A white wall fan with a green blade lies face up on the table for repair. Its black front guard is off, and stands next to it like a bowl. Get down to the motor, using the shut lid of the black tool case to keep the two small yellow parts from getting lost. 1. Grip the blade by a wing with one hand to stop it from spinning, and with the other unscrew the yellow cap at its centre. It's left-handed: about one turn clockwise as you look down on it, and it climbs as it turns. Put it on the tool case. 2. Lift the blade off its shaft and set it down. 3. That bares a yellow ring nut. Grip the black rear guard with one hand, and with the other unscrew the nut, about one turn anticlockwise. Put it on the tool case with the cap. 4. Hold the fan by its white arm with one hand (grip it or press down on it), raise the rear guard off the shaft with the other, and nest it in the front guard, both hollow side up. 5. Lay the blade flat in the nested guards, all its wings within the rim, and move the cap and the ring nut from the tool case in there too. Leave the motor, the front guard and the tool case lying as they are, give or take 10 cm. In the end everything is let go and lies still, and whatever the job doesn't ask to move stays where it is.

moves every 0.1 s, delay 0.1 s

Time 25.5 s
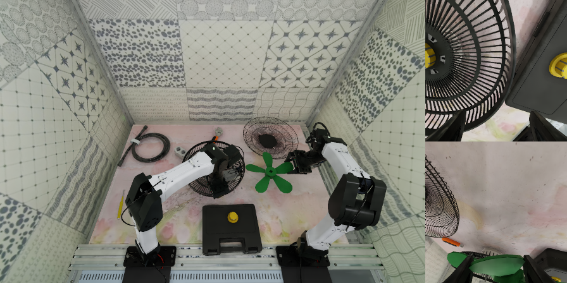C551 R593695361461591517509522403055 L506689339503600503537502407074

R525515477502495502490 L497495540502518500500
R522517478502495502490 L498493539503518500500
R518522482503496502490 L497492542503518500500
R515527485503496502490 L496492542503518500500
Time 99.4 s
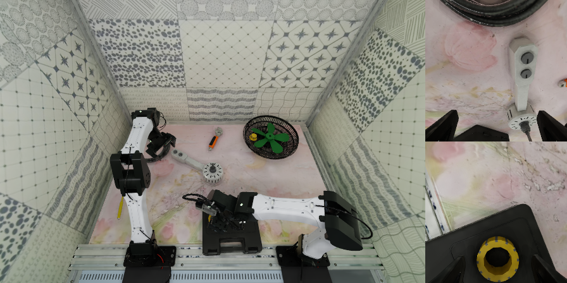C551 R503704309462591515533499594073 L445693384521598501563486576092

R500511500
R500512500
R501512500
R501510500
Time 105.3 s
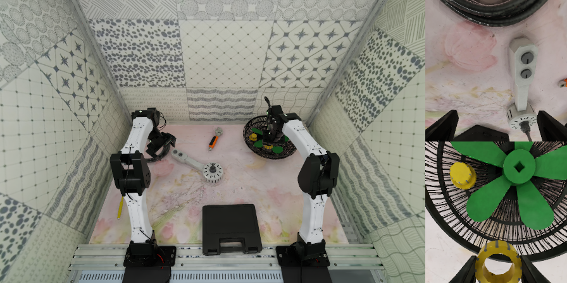C551 R577694399504596527599499488047 L445693384521598501563486576092

R511521513
R505525511
R502529508
R501530506
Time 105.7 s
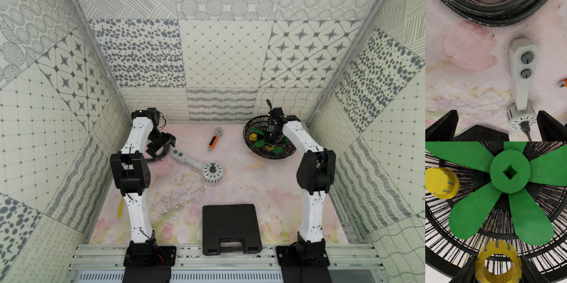C551 R579701402505596526599498488047 L445693384521598501563486576092

R501527507
R501515508
R501507507
R501502504
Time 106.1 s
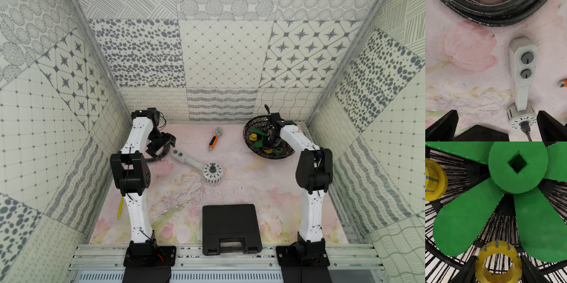C551 R579709403505596526599498488047 L445693384521598501563486576092

R502502502
R502502501
R502502500
R502503500499500500515
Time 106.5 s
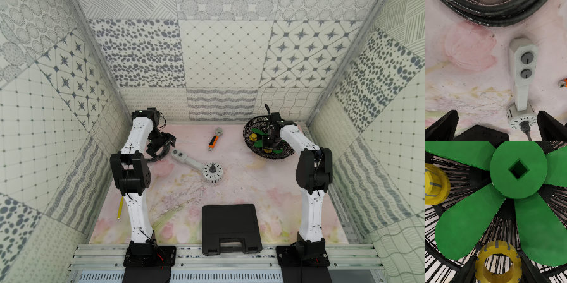C551 R579709403505596527599498488047 L445693384521598501563486576092

R501502500499500500515
R500502499500500500512
hold
hold
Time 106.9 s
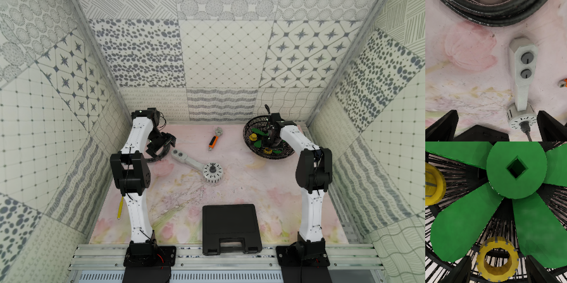C551 R580710403505596527599498488060 L445693384521598501563486576092

hold
R499496500
R499494499
R499486498
R499478497
R500463496500500500519
R501448496502500500519
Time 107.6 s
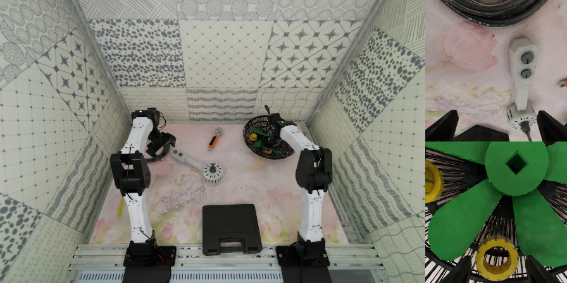C551 R580708402505597525599497488068 L445693384521598501563486576092

R507436498503500500524
R513434495502499500514
R522430497502500500508
R527433498502500500500
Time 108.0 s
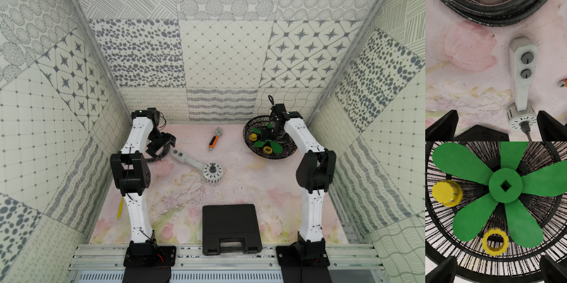C551 R583689406505595532599498488091 L445693384521598501563486576092

R520460494
R509491487493499500500
R500513482489498500500
R496513488491498501500
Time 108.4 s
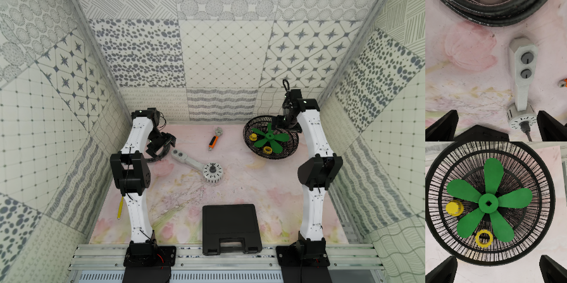C551 R589677406506594534599498486091 L445693384521598501563486576092

R496506493496498501500
R496501496
R497498498
R497497498
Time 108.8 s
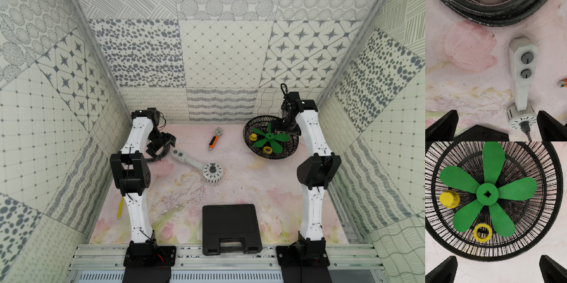C551 R589680405505595530599498488091 L445693384521598501563486576092

R498497499
R498497499
R499497500
R500497500
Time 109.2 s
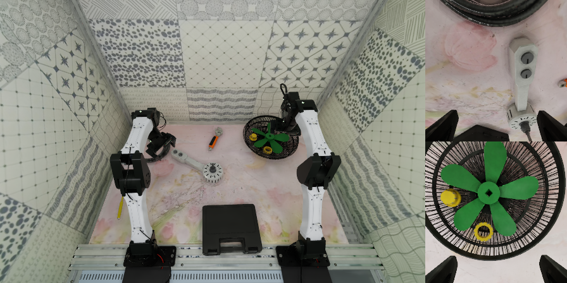C551 R588680405505595530599499488091 L445693384521598501563486576092

R500497500
R500497500
R500497500
R500497500
R500497500
R500497500
R500497500
R500497500
R500497500
R500497500
R501497500
R501498501
hold
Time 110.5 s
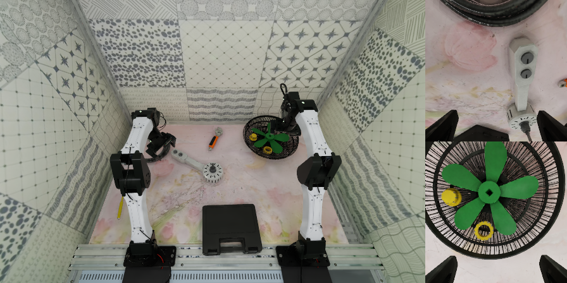C551 R588679404505595530599499488091 L445693384521598501563486576092

hold
hold
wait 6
R501502501
R500502500
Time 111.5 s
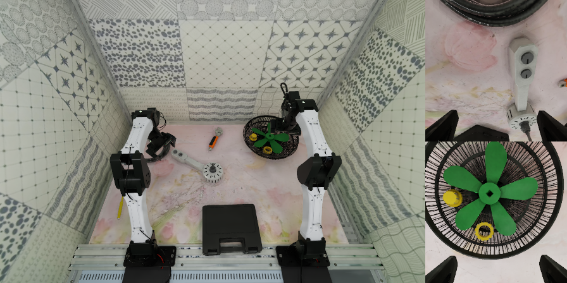C551 R588678404505595531599499488091 L445693384521598501563486576092

R500502500
R500503500
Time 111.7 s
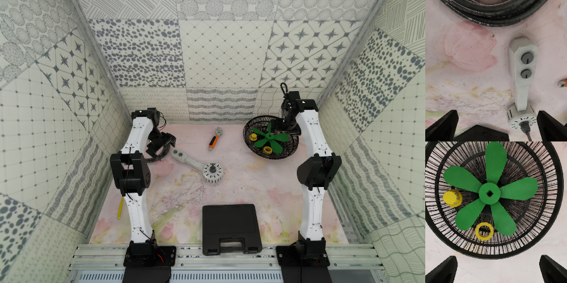C551 R588678404505595531599499488091 L445693384521598501563486576092

done
